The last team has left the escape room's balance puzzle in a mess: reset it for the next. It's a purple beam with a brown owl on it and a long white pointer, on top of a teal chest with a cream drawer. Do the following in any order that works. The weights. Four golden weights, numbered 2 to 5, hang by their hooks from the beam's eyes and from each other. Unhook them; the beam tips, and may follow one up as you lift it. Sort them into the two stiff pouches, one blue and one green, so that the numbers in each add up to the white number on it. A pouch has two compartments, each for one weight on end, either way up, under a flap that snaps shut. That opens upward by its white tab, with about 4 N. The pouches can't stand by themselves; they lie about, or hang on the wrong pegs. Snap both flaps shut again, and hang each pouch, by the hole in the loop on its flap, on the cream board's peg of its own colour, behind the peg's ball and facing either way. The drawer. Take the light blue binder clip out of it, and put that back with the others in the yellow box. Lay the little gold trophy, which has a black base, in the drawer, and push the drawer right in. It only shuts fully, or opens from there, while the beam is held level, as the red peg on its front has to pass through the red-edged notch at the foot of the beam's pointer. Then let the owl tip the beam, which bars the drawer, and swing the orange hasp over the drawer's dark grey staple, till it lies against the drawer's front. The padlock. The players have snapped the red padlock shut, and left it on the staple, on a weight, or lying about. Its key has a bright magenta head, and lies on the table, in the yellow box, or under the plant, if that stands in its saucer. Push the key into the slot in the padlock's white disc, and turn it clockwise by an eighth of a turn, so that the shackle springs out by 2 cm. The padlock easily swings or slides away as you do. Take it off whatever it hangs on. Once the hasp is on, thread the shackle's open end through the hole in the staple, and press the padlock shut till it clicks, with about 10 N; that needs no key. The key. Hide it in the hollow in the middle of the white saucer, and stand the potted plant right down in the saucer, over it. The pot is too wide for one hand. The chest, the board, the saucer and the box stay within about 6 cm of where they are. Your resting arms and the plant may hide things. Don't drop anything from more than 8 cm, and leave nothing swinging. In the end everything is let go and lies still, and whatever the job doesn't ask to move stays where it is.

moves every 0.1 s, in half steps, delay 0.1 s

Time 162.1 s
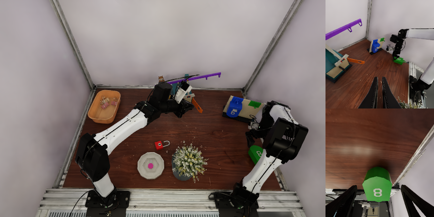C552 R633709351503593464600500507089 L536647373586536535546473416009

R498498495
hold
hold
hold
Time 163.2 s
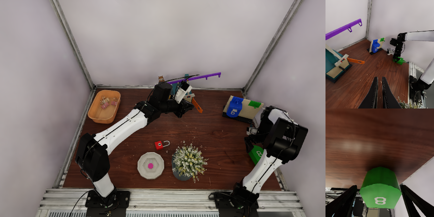C552 R632715344500591459600503506089 L536647373586536535546473416009

R509524493509500495500
R509508504509500495500
R507500509509500495500
R506496507509500495500
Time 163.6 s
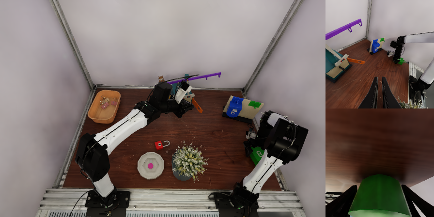C552 R632720342500591459600503506089 L536647373586536535546473416009

R505496504506500496495
R503494503506500496495
R503494503505500498490
R502494501503500497490
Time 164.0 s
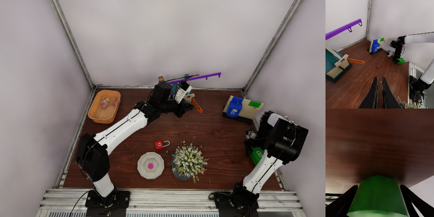C552 R633720343501592460600502506084 L536647373586536535546473416009

R502496501503500499490
R500500500500500500490
R500500500500500500490
R500500500500500500490
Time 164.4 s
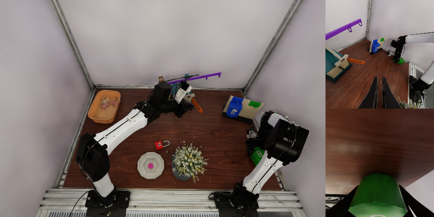C552 R633719343502592462600501506070 L536647373586536535546473416009

R500500500500500500490
R500500500500500500495
R500500500500500500495
R497484503504500500495
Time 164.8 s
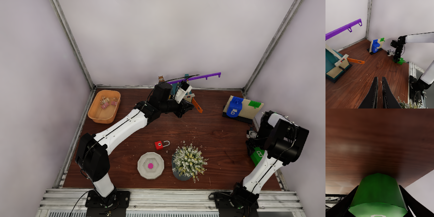C552 R633719343502592462600501506070 L536647373586536535546473416009

R492466503510500502505
R489450506514500501500
R484440507516500502500
R484458502509500506500
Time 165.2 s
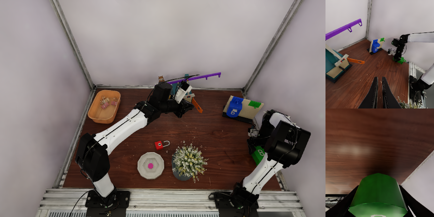C552 R633715344504594467600498506070 L536647373586536535546473416009

R486478499503500508500
R487492499499500508500
R490494503500500506500
R492494503
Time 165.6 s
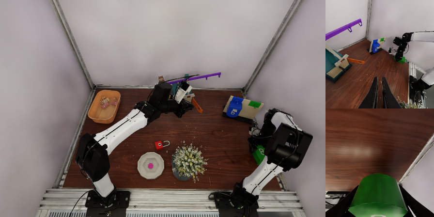C552 R632712343504595469600498507070 L536647373586536535546473416009

R494494504
R496494505
R496498505
hold
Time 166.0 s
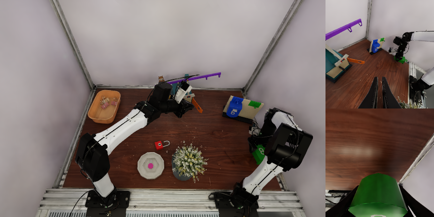C552 R632711344502595470600500507070 L536647373586536535546473416009

hold
hold
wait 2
R495494513513500499500
R487484527524500499500
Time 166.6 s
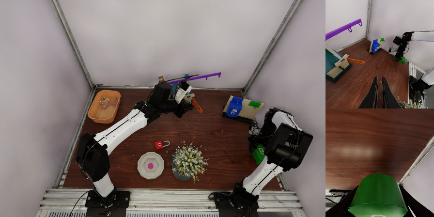C552 R631711344501595470600501506070 L536647373586536535546473416009

R481472542540500497500
R476462551549498496500
R473458558556498494500
R472460564558498495500
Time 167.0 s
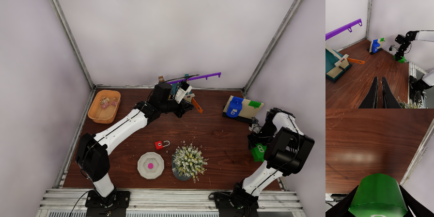C552 R629707348502599485600499506070 L536647373586536535546473416009

R473464567557498497500
R472464571559500498500
R467462577561500498500
R464462580563502499500
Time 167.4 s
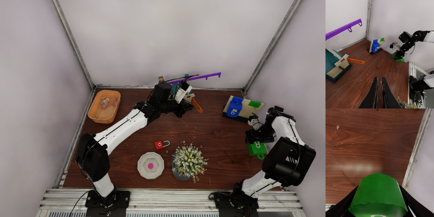C552 R624702355503600509600497508070 L536647373586536535546473416009

R459460587565504500500
R455458592566504503500
R451458597568506503500
R449454600569506506500
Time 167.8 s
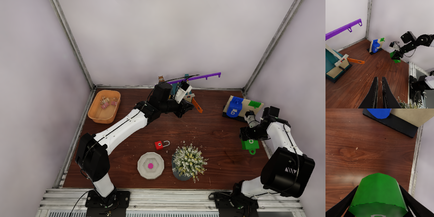C552 R617700363502595532600496507070 L536647373586536535546473416009

R447450601571508507500
R448444604572508507500
R450440605574510508500
R451436606577510507500
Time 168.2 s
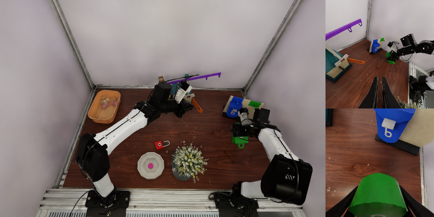C552 R607699373499585552600498505070 L536647373586536535546473416009

R454436604579508508500
R457434601581508507500
R464434600584508505500
R469440600585508504500
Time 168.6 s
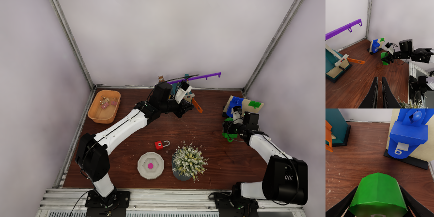C552 R596700384496568574600502504070 L536647373586536535546473416009

R472446597583508503500
R473438590585508502500
R485420571575508500500
R485418559572508503500
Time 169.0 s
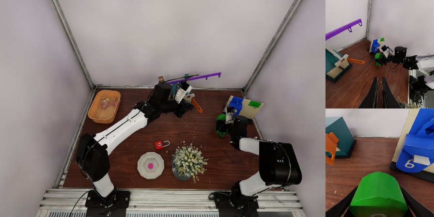C552 R591704394495551586600501505070 L536647373586536535546473416009

R485430548565506504500
R485438543561506503500
R488444530551504503500
R490450520543504504500
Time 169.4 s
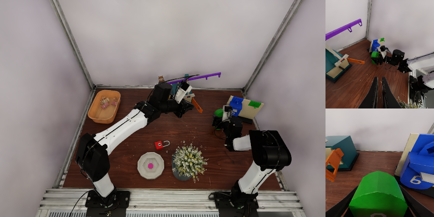C552 R588701402496531595600500504070 L536647373586536535546473416009

R490456513537504504500
R490460513535504503500
R489466511533504504500
R489470513533504504500
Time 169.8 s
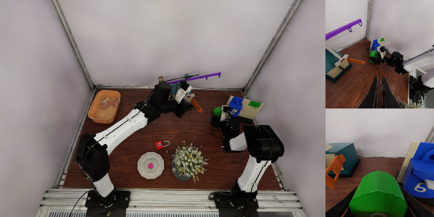C552 R587700405496520598600500504070 L536647373586536535546473416009

R489474513530504506500
R493474508524504505500
R498478499517504505500
R500480496513504505500
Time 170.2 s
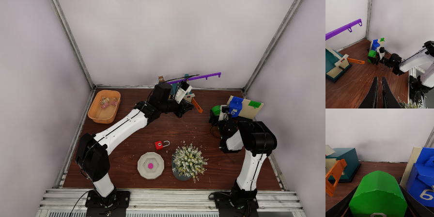C552 R585699407496511599600499504070 L536647373586536535546473416009

R500480496511502504500
R500480496511502504500
R500480496511502504500
R500480496511502504500
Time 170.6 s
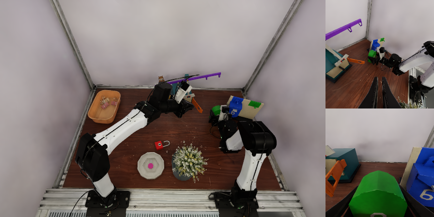C552 R585699407496510599600500504070 L536647373586536535546473416009

R500480496510502502500
R500482496508502501500
R501482496508500501500
R503482499506500500500
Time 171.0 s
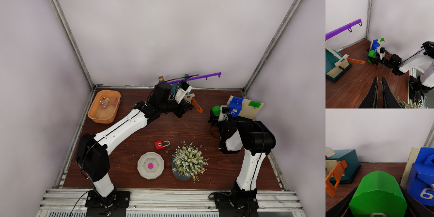C552 R585699407497509600600501503070 L536647373586536535546473416009

R503486499
R502490501
R502492501
R502494501
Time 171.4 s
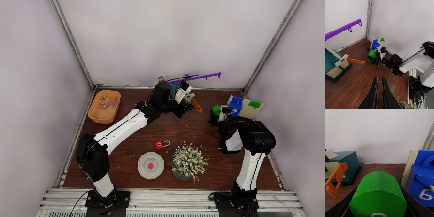C552 R585697407497507600600501503070 L536647373586536535546473416009

R502494501
R500494500
R500494500
R500494500
R500494500
R498494499
R498494499
R498496499
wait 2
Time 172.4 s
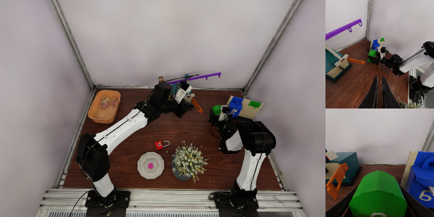C552 R585697407497506600600501503070 L536647373586536535546473416009

hold
R501510498500500500509
R500518496
R501522487498500499500
R501530481494500500500
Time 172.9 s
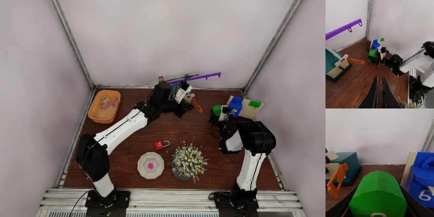C552 R585696406497505600600501503070 L536647373586536535546473416009

R501534470489500500500
R501532466487500499500
R500522463487500499500
R501526464485500500500
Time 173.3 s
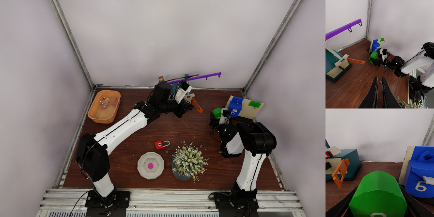C552 R585699401497509600600501503070 L536647373586536535546473416009

R502526468483500500500
R501526481486500499500
R500528483486500499500
R500528485486500499500
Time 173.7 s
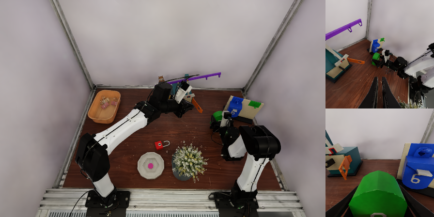C552 R585699397497512599600501503070 L536647373586536535546473416009

R501530481485500500500
R501532481483500500500
R501534481483500500500
R500534483483500500500
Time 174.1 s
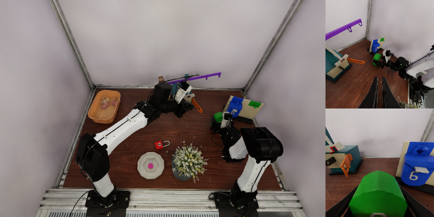C552 R586699394497515599600501503070 L536647373586536535546473416009

R501534487486502499500
R501532492487502499500
R500532496487500499500
R500532494487500499500
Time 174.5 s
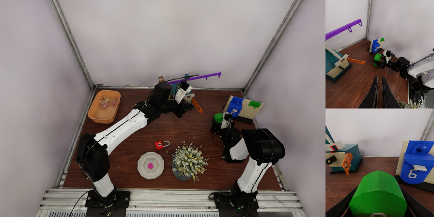C552 R586700393497516599600501503070 L536647373586536535546473416009

R498532495487500499500
R498532495487500499500
R500532496487500499500
R500532496487500499500
R500530496489500500500
R500530496489500500500
R500530496489500500500
R500530496489500500500
R500528496489500500500
R500528496489500500500
R500526496490500498500
R500496496490500498500 L493526486495504491500
R498466495489500500500 L486550471487508484500
R498464495491500501500 L485552468487508484500
R478444496 L484538465487508478500
R456420497513498501500 L485516466493510469500
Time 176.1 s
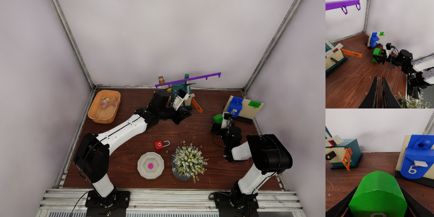C552 R585701391497527596600501503070 L534659370588538530544464417009

R446402500519498501500 L483516461492510467500
R443384503527500502500 L487520467490508466500
R446372506531504504500 L491520473489506463500
R442366509534504507500 L494516476489506463500
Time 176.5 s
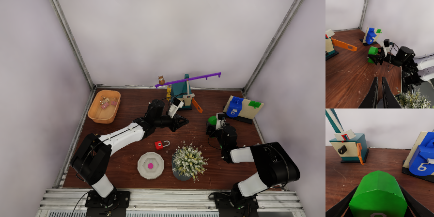C552 R573699386493535594600498509070 L532670364593529524536451421009

R442360511535506510500 L496514483490504466500
R442358509537508510500 L499518491488502470500
R443360508536508512500 L500524494487502473500
R443358508535508514500 L503534497483500472500
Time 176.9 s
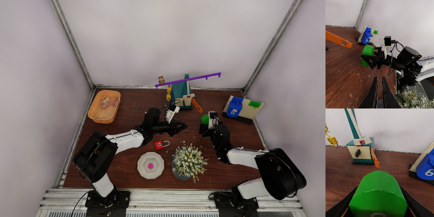C552 R563693384491534594599495512070 L531674362596518522529441424009

R441354507536508517500 L505540498478498470500
R457362511536508519500 L503532497482498476500
R480376513533510520500 L515530500480496475495
R502390518532510521500 L525520503482494476495
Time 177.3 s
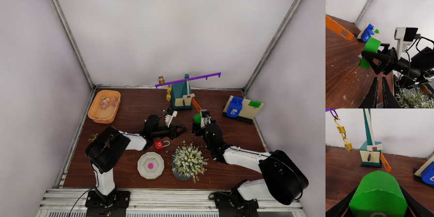C552 R553687382490532594599493513070 L532683363597511522523430433007

R504394517532508521500 L527526507479492477500
R499390519534506522500 L529524507481494484500
R497388518536506523500 L526506510486492486500
R497386518536506523500 L525494514492492488500
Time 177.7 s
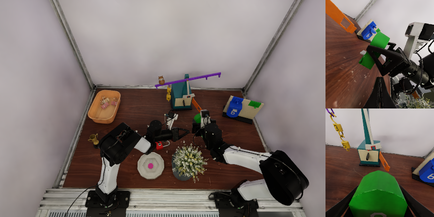C552 R554688382493533594599491511070 L536690363597506523519421442000

R495394517534504522500 L521494513494494489500
R494414515529502520500 L520504510492494493500
R494442509522500515500 L516510509491494494500
R498466506513500510500 L517510507493496497500
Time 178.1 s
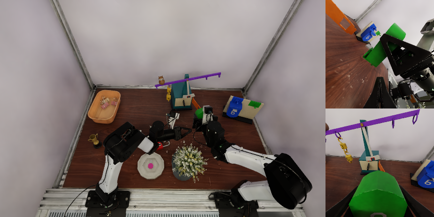C552 R554677384493523597600497508070 L539690365597503525517418446000

R499478504510500506500 L517508507493496495500
R499486502507500503500 L512506507495496496500
R499494502 L509506504
L506504502
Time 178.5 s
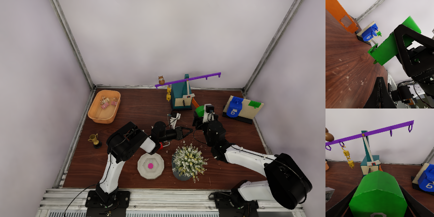C552 R553673385492517598600501508070 L541691366596503526516415449000

R500508500 L504500501
R500512500 L504502500
R500512500 L504502500
R500512500 L504502500
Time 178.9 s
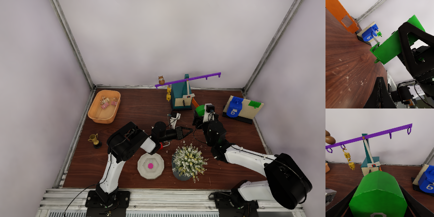C552 R553672385492516598600501508070 L541691366596502527516415450000

R500512500
R500512500
R501512498
R501510498
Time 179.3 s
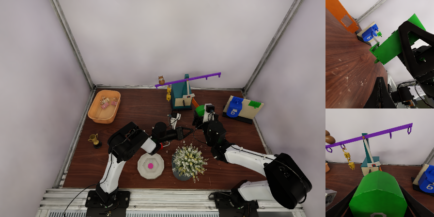C552 R553673385492516598600501508070 L542691366596502527516415450000

R501508498
R501508498
R501508498
R501508498
R501506498
R500504500
hold
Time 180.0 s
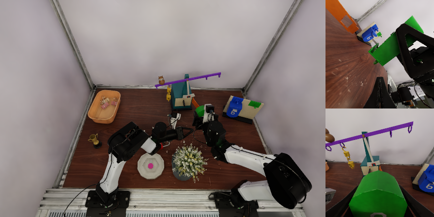C552 R553674385492517598600500508070 L542691366596502527516415449000

hold
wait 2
L516502502
L535504505
L546506508
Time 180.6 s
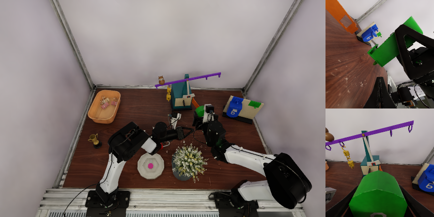C552 R553674385492517598600500508070 L543691366596501527516415449000

L550510509
L547514512496498505500
L546518514496496505500
R500500500491500501500 L526524536495496507500
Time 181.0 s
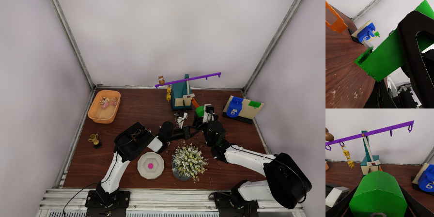C552 R553674385492517598600500508070 L552690367597499526514416447000

R500502500483500500500 L507532559495496507500
R498498499477498499500 L493532566495496507500
R497494497473498502500 L485520569
R494494493471496503500 L481510564
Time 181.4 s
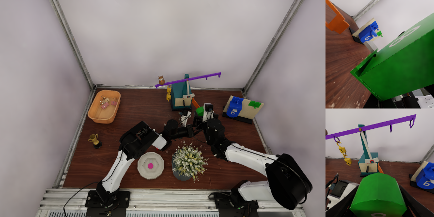C552 R554675385495525597600498506070 L556694373597501525515416449000

R497502492469496503500 L483506558
R496508490465496501500 L484504556
R496512488465496501500 L486502557
R497514486463496500500 L485496559
